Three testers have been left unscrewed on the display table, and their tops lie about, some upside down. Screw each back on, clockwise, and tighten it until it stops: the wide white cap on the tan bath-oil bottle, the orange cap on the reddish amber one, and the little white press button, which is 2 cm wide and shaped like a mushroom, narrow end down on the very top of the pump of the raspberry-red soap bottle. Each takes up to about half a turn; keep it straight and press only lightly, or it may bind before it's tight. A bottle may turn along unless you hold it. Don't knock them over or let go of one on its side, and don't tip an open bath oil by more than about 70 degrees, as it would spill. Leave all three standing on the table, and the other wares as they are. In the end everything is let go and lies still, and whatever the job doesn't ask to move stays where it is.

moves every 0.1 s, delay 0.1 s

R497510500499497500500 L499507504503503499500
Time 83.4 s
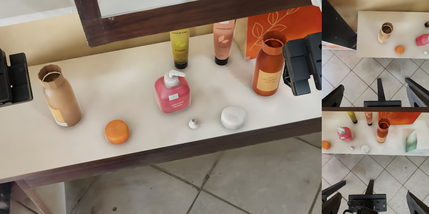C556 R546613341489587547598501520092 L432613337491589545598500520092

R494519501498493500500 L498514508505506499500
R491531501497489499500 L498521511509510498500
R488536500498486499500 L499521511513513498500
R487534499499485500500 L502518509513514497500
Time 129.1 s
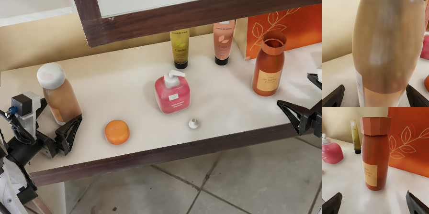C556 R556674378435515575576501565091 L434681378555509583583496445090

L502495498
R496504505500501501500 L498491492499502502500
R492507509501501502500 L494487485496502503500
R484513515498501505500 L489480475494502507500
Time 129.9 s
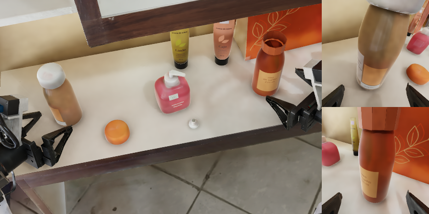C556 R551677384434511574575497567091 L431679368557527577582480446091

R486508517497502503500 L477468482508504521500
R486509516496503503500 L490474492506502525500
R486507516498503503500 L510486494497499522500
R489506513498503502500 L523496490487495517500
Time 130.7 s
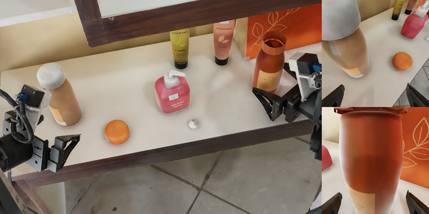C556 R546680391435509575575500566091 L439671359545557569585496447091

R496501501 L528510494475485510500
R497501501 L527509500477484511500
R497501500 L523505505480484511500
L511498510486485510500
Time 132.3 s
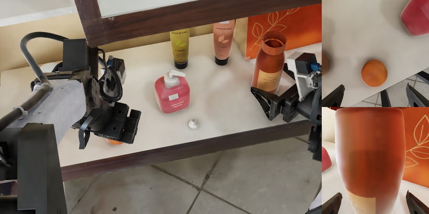C556 R545680392435510576576502565091 L463676362512594533595499470091

L498497506500496501500
L498497505
L498497505
L498498505
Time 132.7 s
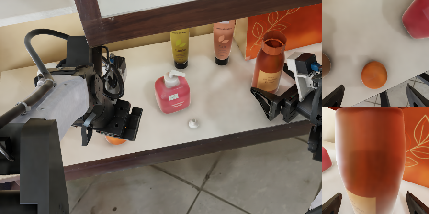C556 R545680392435510576576502565091 L463676363511594533596499472091

L499498504
L499498503
L499498503
L500499502
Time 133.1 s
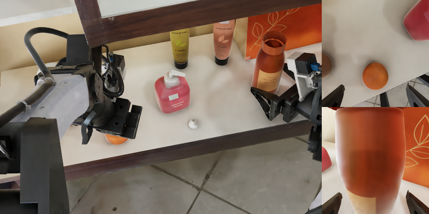C556 R545680392435510576576502565091 L463676364510594533596499473091

hold
hold
hold
R500500500500500500460
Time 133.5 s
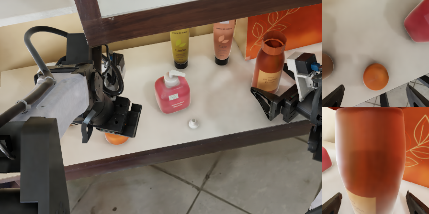C556 R545680392435510576576502565091 L463676364510594534596499473091

R500500500499500500460
R500500500500500500460
R501499500500500500460
R501500500500500500460
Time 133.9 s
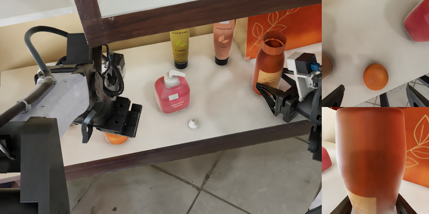C556 R545680392435510576576502565057 L463676364510594534596499473091

R500500500500500500460
R500500500 L500505499501501500500
L500509498502502500500
L500516498
L500523493
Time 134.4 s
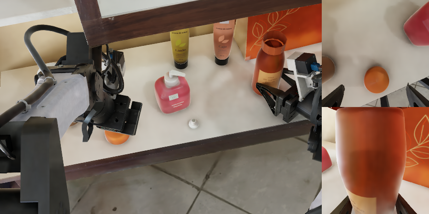C556 R545680392435510576576502565057 L463676366510593537596500473091

L500525492497502500500
L500522491497502500500
L500519492
L500517492
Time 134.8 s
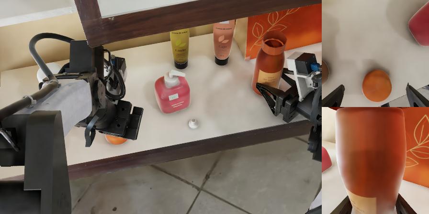C556 R545680392435510576576502565057 L463680366510593536596500473091

L500517492
L501518492
L501518492
L501516491498502500500
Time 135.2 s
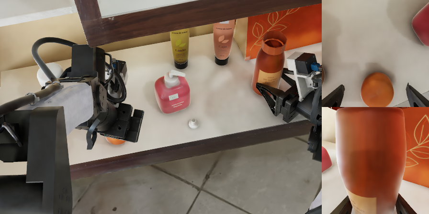C556 R545680392435510576576502565057 L463683367510593537596500473091

L501512491498502500500
L501509492
L501508492
L501508492
L501508492
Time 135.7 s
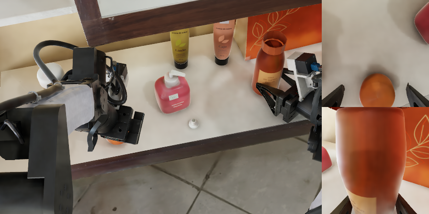C556 R545680392435510576576502565057 L463685366510593536596500473091

L501506494
L501504497
L501502498
hold
